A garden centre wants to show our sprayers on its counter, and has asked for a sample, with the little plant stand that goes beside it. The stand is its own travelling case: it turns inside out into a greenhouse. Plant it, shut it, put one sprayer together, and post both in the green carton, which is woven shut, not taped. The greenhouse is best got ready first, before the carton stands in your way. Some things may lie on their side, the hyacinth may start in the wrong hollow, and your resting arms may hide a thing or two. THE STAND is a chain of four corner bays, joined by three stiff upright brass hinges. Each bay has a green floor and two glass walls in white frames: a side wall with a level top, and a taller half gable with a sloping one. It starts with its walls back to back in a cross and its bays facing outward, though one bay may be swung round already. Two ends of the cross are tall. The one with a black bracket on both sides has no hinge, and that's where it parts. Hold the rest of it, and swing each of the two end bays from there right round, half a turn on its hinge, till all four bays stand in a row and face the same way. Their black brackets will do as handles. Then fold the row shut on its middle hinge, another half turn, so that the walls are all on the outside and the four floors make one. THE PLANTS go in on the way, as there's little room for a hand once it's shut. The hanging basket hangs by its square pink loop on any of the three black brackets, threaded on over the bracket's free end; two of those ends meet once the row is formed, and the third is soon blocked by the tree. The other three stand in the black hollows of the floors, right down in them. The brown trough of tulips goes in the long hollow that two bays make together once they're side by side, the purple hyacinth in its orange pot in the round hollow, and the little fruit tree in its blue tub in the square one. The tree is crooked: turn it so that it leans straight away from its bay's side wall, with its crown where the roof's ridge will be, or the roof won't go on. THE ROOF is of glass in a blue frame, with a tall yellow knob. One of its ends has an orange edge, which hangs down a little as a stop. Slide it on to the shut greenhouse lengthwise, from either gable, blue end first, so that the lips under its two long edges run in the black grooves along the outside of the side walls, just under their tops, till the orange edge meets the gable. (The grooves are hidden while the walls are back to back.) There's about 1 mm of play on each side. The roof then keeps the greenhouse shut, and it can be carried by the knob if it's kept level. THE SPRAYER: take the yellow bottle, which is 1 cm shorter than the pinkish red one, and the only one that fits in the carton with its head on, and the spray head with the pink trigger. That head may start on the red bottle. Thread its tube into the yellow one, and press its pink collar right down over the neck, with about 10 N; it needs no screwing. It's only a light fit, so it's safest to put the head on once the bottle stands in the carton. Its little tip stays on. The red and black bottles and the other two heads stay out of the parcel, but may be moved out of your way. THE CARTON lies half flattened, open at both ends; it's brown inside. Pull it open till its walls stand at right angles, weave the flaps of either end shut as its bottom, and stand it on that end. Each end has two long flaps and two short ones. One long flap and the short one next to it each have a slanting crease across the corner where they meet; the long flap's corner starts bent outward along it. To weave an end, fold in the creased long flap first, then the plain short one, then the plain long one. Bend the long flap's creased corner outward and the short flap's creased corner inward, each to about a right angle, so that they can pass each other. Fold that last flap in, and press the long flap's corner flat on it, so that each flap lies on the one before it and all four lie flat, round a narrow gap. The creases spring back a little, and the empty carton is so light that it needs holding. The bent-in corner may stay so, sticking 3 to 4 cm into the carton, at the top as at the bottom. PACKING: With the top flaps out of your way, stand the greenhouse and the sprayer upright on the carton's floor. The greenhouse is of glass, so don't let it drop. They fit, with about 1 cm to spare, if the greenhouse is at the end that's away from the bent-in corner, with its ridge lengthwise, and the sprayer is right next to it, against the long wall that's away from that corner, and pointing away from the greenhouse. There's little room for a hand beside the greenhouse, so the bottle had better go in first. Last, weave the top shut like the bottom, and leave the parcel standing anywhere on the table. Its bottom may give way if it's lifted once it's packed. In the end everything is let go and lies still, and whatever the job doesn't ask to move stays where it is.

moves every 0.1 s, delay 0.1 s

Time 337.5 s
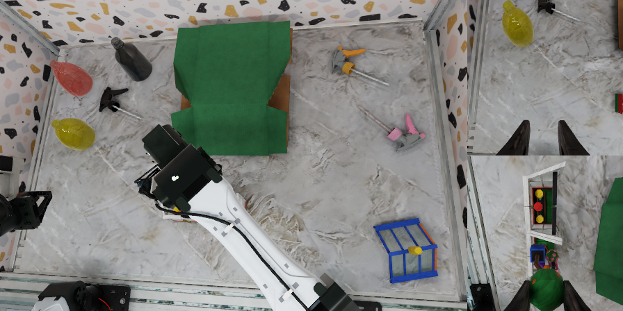C571 R458667274481598498505503600034 L369657278499585553600501501029

R494522505502500503490
R493518504503500503490
R493516503503500503490
R495518501502500502490
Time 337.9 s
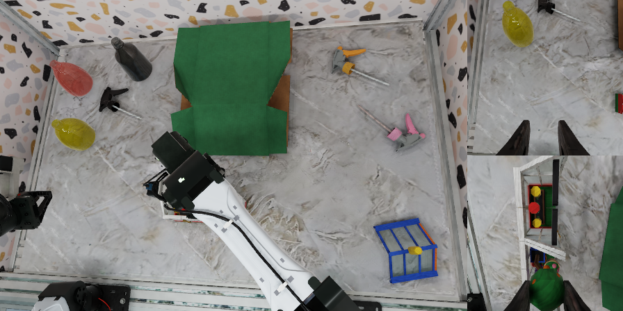C571 R458675275480598499505502600034 L369657278499585553600501501029

R495515500
R495513500
R495511500
R497511500
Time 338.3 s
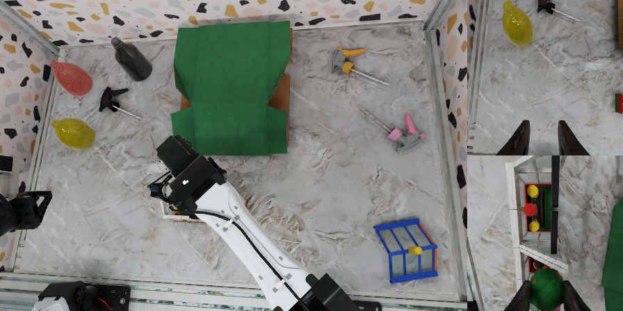C571 R457679275479598500505501600034 L369657278499585553600501501029

R497511499
R497511499
R498511498
R497509498
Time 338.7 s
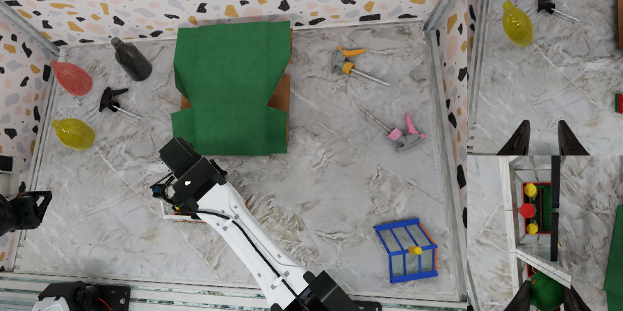C571 R457682275479598500505501600034 L369657278499585553600501501029

R497506498
R497503498
R498503498
R499503497
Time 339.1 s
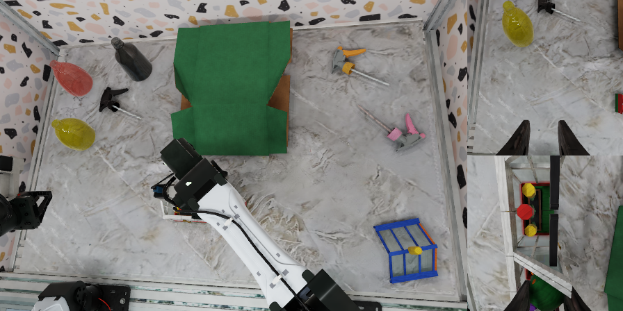C571 R457683276478598500505501600034 L369657278499585553600501501029

R499503497
R499503497
R499503496
R499503496
R499503497
R499503497
R499503497
R499503496
R499503496
R499502497
R499501498
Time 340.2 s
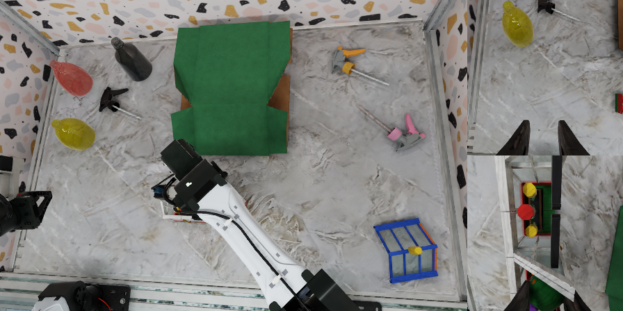C571 R457683275478598500505501600034 L369657278499585553600501501029

R499501498
R499501498
R499501498
R499501498
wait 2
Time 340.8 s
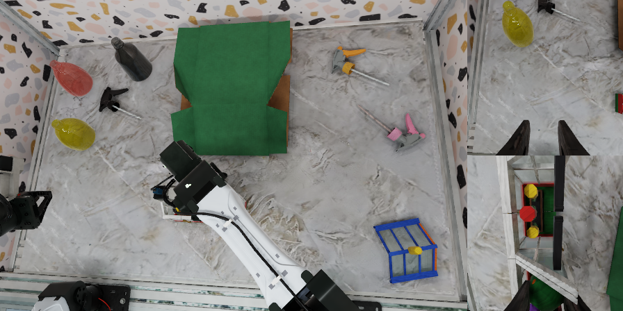C571 R456684275478598500505501600034 L369657278499585553600501501029

hold
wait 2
R500501500
R500502500
R500503500
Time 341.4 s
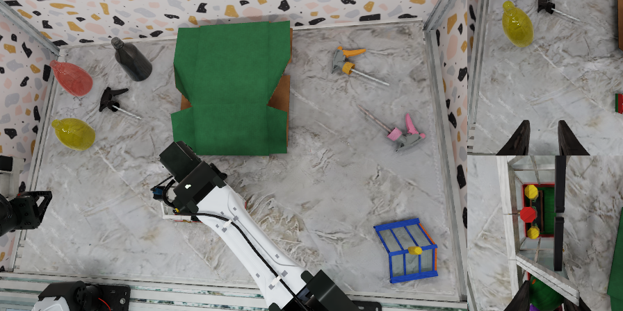C571 R456684275478598500506501600034 L369657278499585553600501501029

R500503500
R500503501
R500503501
R500503501
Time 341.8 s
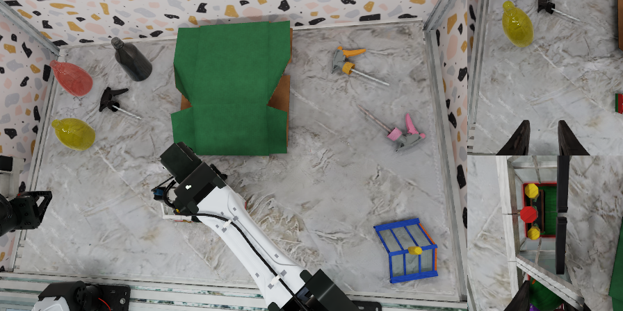C571 R456685274478598500506501600034 L369657278499585553600501501029

R500504501
R500504501
R500505501
R500505500
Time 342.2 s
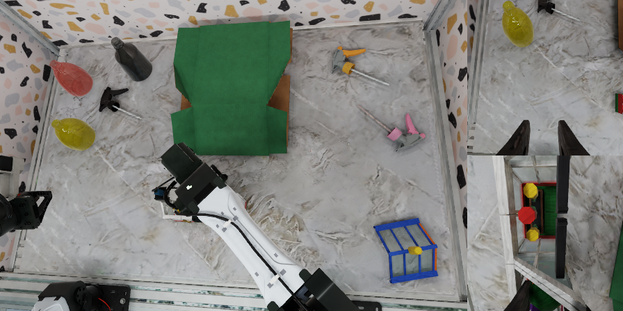C571 R456686275478598501506501600034 L369657278499585553600501501029

R500504500
R500503500
R500503500
R500503500
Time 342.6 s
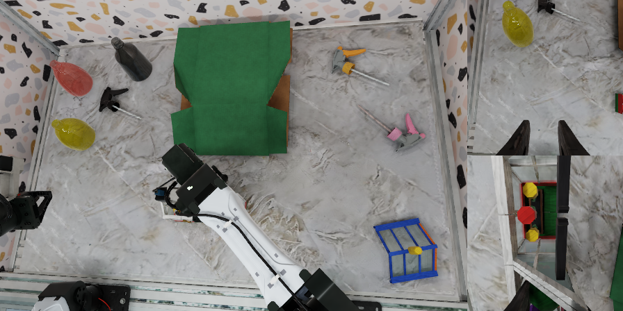C571 R456686275478598501506500600034 L369657278499585553600501501029

R500503500
R500503500
R500503500
R500503500
R500503500
R500503500
R500503500
R500503500500499500514 L512505499504500500500
R500503501500499500512 L525510498508501500500
R502495501500499500511 L536513496512501500500
R504485501 L537508499516498499500
R505479502 L530504503517494499500
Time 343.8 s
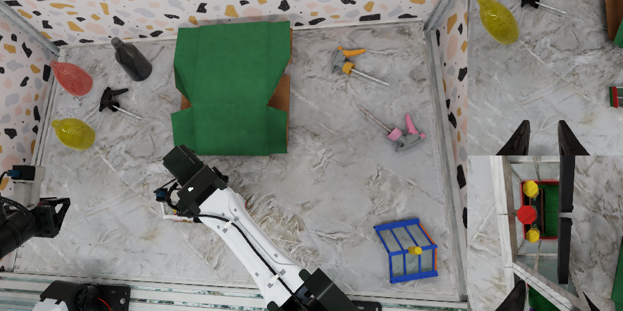C571 R456687274478598501506500600045 L380663274504582557600501492029

R507468503 L528505506517492498500
R508460503 L528505506518490498500
R510458501 L528504506518490498500
R512458500500501501500 L529503506519490497494
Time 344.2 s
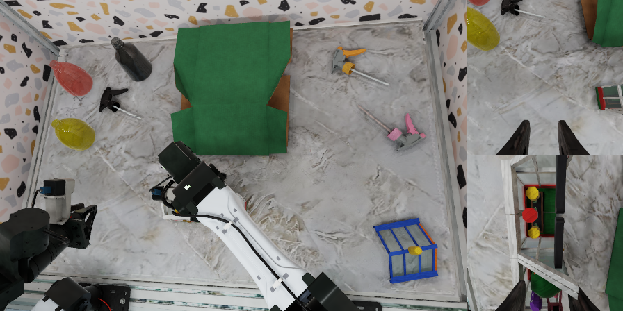C571 R456681275478597501505500600045 L392669272506576564599503488029

R513458498500503501500 L528502507520489496494
R512459498500504501500 L528502507520489495500
R512469497502508502493 L529502507520489495500
R512479496503513504493 L531503507520490495500
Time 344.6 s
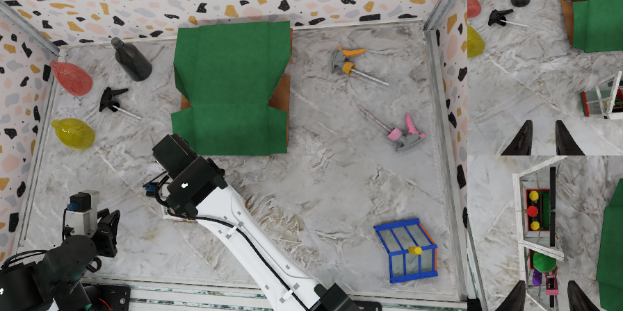C571 R457672275477597503507499600044 L403673270507567574599503488023

R513487496504516504500 L531502506520491495500
R511491498505518505500 L533501505521492494500
R507492502506520506500 L534501504521492493500
R504492504507519507500 L532498504520493493500
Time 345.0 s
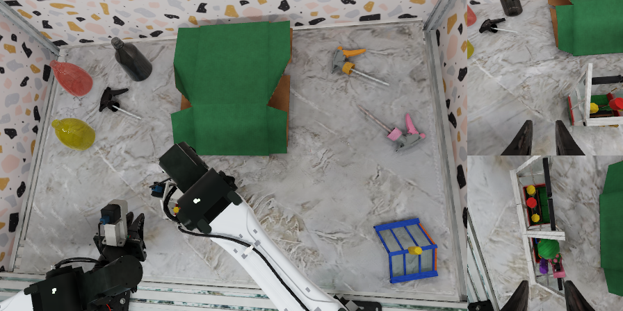C571 R462670272475596509523496597039 L417680268505555583599507489023

R503491504508521508495 L529498503519494493500
R503490504509523509495 L526497503518494493500
R505491504510525509495 L517494503514495494500
R505490505511527510500 L507491503511495495500
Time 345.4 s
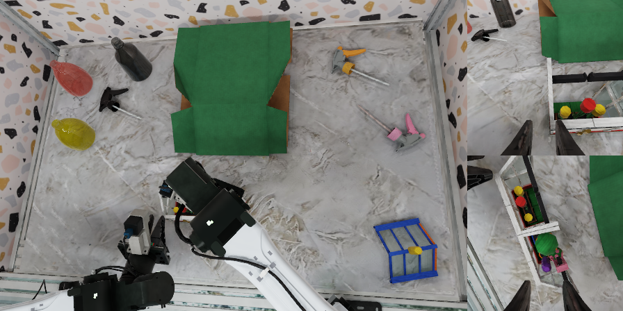C571 R464671270473594520542492591033 L426684267506545589599506491023

R505490507511528511500 L501487504508496495500
R504490508511529511500 L500488502507497496500
R504490509511529511495 L499491502505498498500
R505490509512529511495 L498492501505498499500
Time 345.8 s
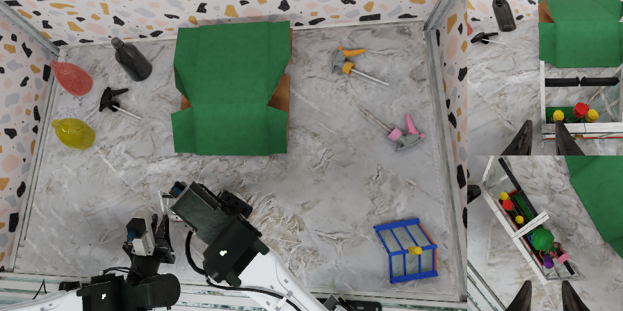C571 R465671268474590534562489577030 L427683268506542591600502493023

R506490509512530511495 L498492501504498499500
R507490509512530511500 L497493501504498500500
R507490509512531512500 L497493501504498500500
R508491509512531512500 L497493501504498500500
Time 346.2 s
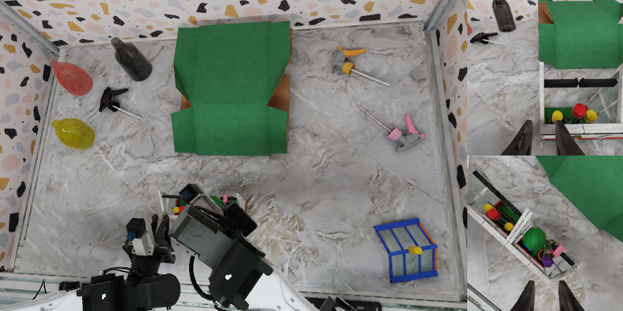C571 R467673267477586546578488561026 L427682268506542591600501493023

R509491509513531512500 L497493501504498500500
R510491509513531512500 L497493501504498500500
R511492509513531512500 L498493500504498499500
R511493509513532512500 L498495500503499500500
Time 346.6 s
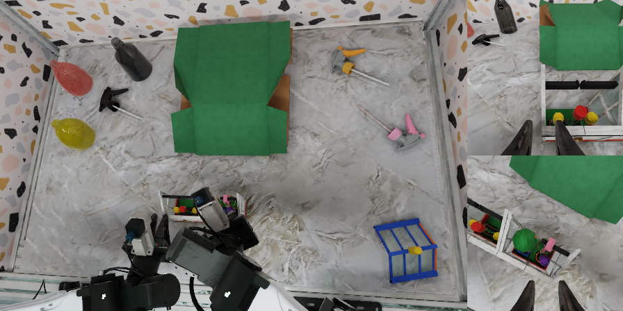C571 R469675266486579559593490536026 L427681268505540592600501494023

R511495509513531511500 L499496500
R511497508513529510500 L499498500
R510499508510524507500
R509500508509518505500
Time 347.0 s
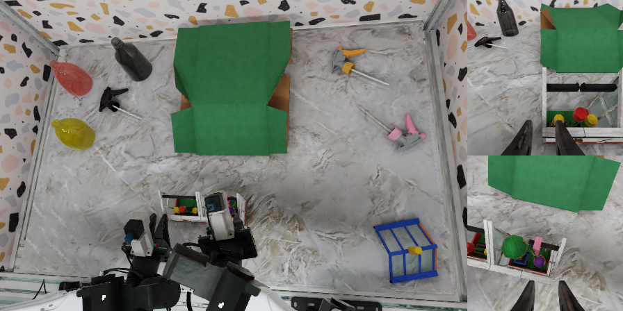C571 R470676266494574567599495514026 L427681268505539592600501495023

R508499509507514504500
R508501507507511503500
R505501507506510502500
R504501506506509501500
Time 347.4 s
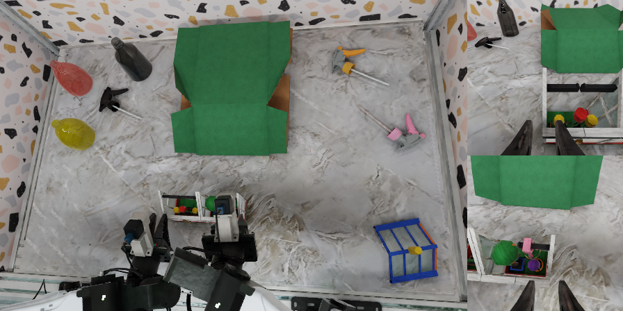C571 R472678266499571570600499501026 L427681268504538592600501495023

R503498507506507501500
R503496506505505500500
R503494506505504500500
R502493506505503499500
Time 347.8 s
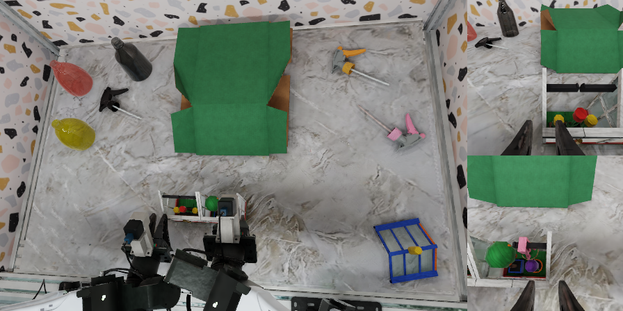C571 R472680266501570571600501498026 L427681268505538592600501495023

R502493506504503499500
R503494506504503499500
R503494506504502499500
R503494506504502498500
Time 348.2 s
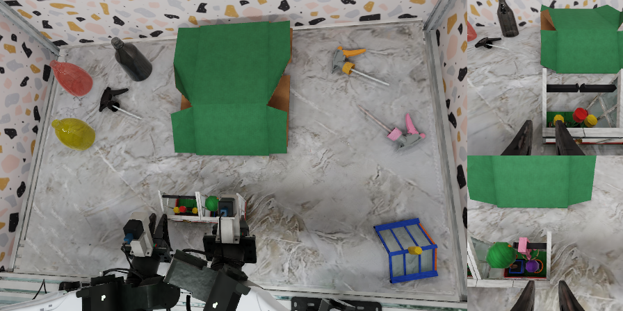C571 R472680266501570571600501497026 L427681268505538592600501495023

R503494506504502498500
R503493506504502498500
R503493506504502498500
R503493506504502498500
R503493506504502498500
R503493506504502498500
R502494506503502498500
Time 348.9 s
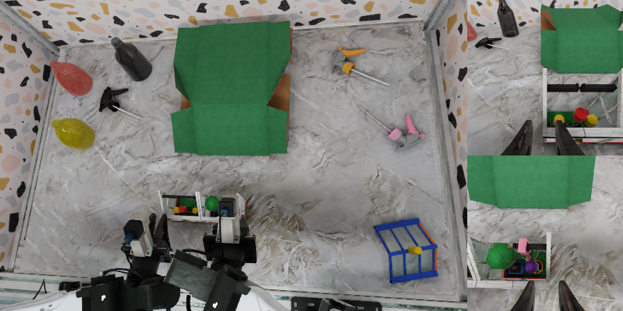C571 R472679267502569572600501497026 L427681268504538592600501495023

R502495504502501499500
R500495503
R500495502
R500495502
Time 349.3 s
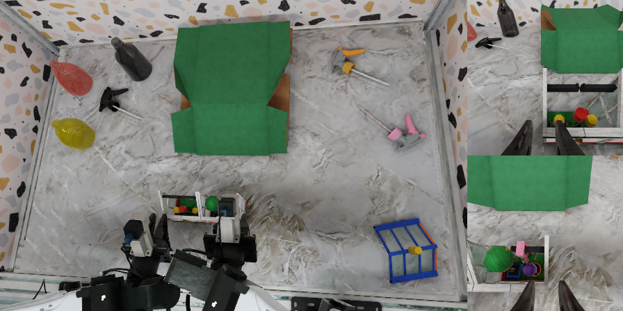C571 R472679267503568573600500496026 L427681268504538592600501495023

R499495502
R499495501
R499495501
R499495502
R500495502
R500495502
R499495501
R499495501
R499495502
R500495502
R500495502
R500499507 L500502506
R500502511501501500500 L500504511
R500505513 L500506514
R500507511 L501505513
R500508509 L504505511
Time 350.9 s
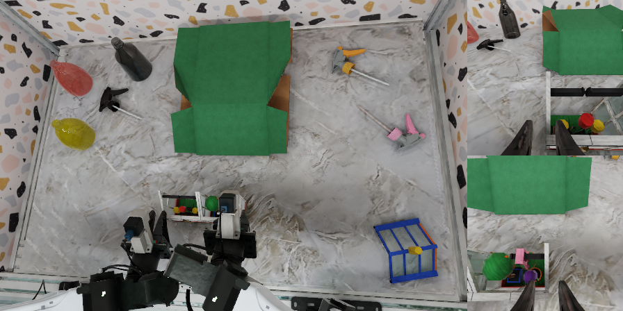C571 R473680270504567574600500494026 L425681271503537593600503496023

R500507509 L506506510
R500508509 L505507510
R500508509 L505508510
R499509508 L505510510
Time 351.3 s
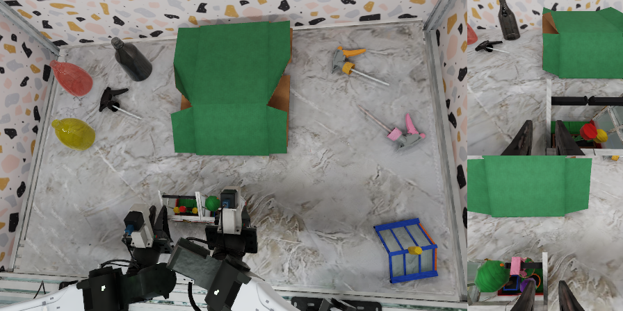C571 R473681272505566575600500494026 L426681274504537593600502496023

R499507506 L505509508
R498506503 L505508505
R498504501 L504507503
R498504500 L503507503
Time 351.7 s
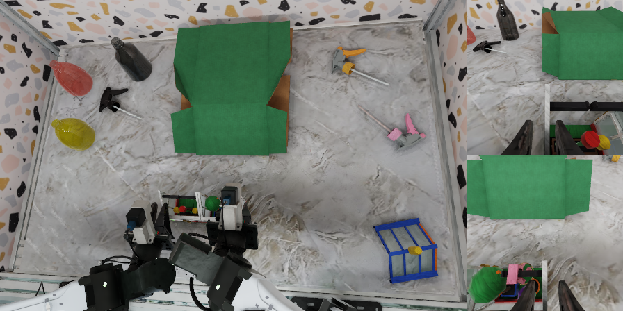C571 R473682274505566575600500494026 L427682275504537593600502495023

R499504500 L503507502
R499505500 L503507502
R499505500 L502507502
R499505500 L502507502
R499505500 L502507502
R500505500 L503507502
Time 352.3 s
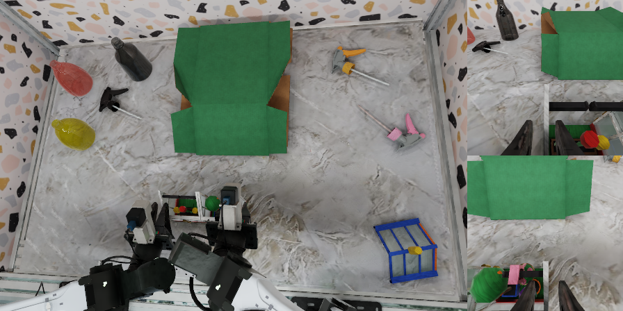C571 R473682274505566575600500494026 L427682275504537593600502495023

R500504500 L503507502
R500503500 L502506502
R500503500 L502505502
R500503500 L501504502
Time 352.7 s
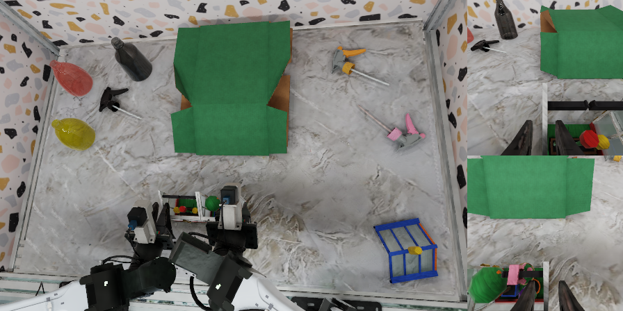C571 R473682274504566575600500494026 L427683275505537593600501494023

R499503500 L501504502
R500503500 L501504502
R500503500 L501504502
R500503500 L501504501
R500503500 L501504501
R500503499 L501504501
R500502500 L501504501
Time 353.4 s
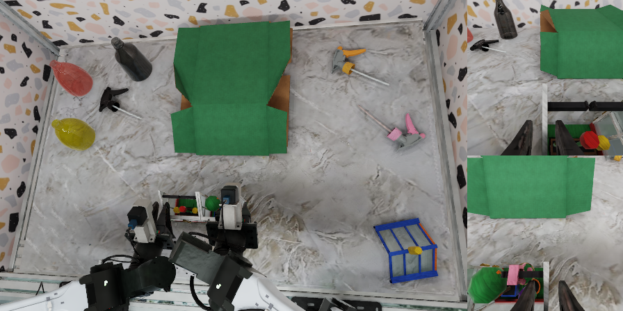C571 R473683274504567574600500495026 L427683275505538592600501494023

L501504501
L501504501
L501503501
L501503501
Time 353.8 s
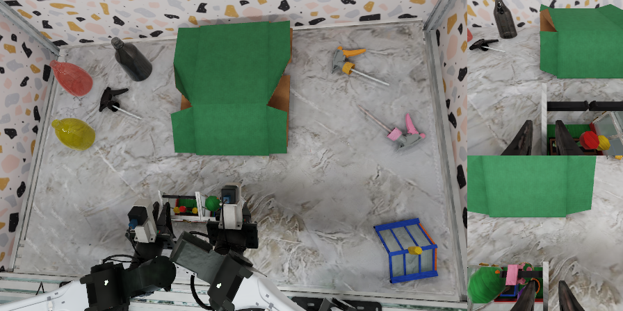C571 R473683274504567574600500495026 L427683276505538592600501494023

hold
hold
R500500500500501501475 L500501500500499499477
R500500500500501501475 L500501500500499500477
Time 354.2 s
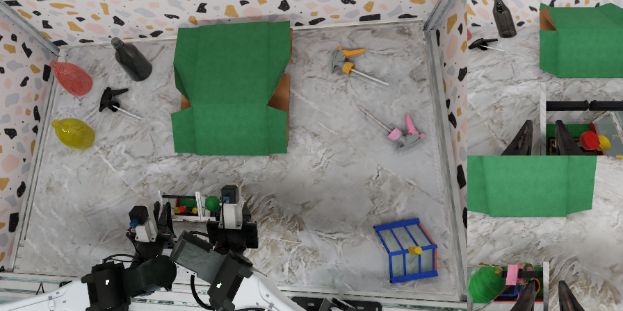C571 R473683274504567574600500495010 L427684276505538592600501494008

R500500500500501501490 L500500500500499500493
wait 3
R501496502500497500497 L500496502500503500496
R502491504500493500497 L499492504500506500497
R503491508501485500497 L499491507500513500497
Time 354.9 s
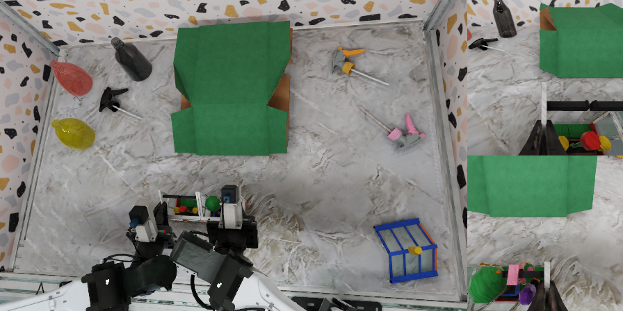C571 R473683274503568573600500496005 L427684276506539592600501493005

R504491510501479500497 L500491509501518500497
R503491512502475500497 L501491511502522500497
R501491515503474499497 L502492513503522500497
R499491515504474500497 L503492513504523500497
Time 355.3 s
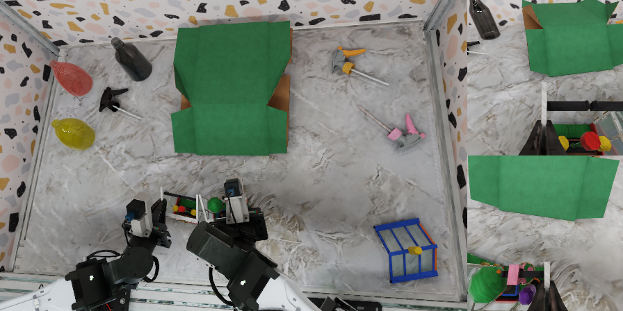C571 R474683277486570570598501518005 L428684279525541588596500473005

R498492515504473500497 L504492513504523500497
R496492513505472500497 L505492511504524500496
R494492512505471500497 L506492510504524500496
R492492511505471499497 L507492508504524500497
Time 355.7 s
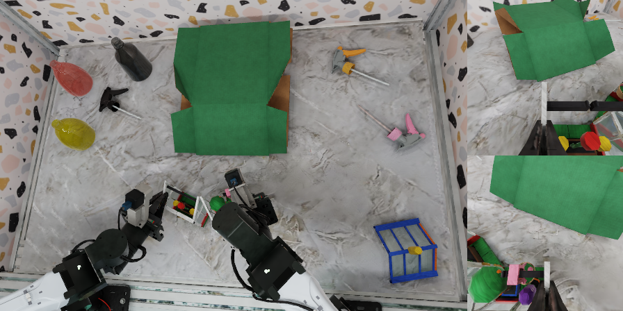C571 R474683281468569565591503542005 L429683283544541579587499452005

R490492510505470499497 L508492507504524500497
R488492509505470499497 L509492507505524500496
R487492509505469499497 L510492507505525500497
R485492508505469499497 L511492506505525500496
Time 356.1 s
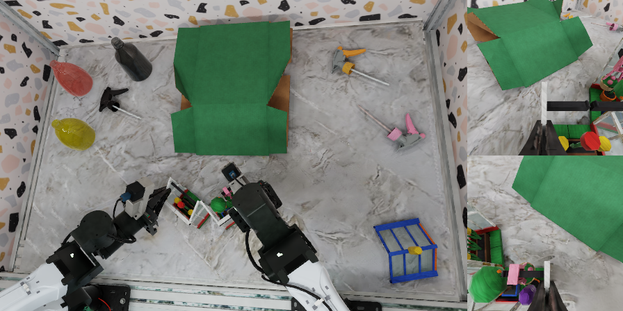C571 R472683284452569554577504564005 L431683285562541567574498433005

R485492506505469499497 L513492505504526500496
R483492503505468499497 L515492503505527500496
R482492501505467499497 L517492501505528500496
R480492498505467499497 L518492498505528500496
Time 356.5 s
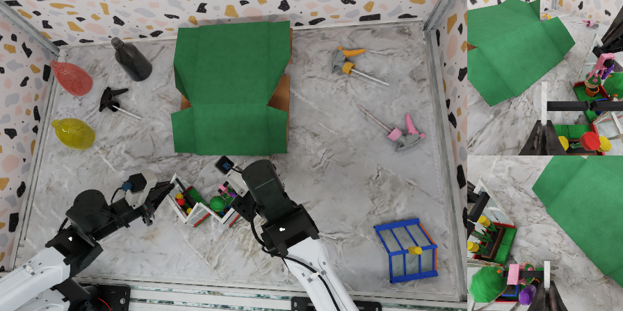C571 R469683288440568541559504580005 L433684288575540553559497419005

R479492495505466499497 L519492496505529501496
R477492491505465500497 L520492493505530501496
R475492489505465501497 L520492491504530500496
R473492486504465501497 L521492489504531499497
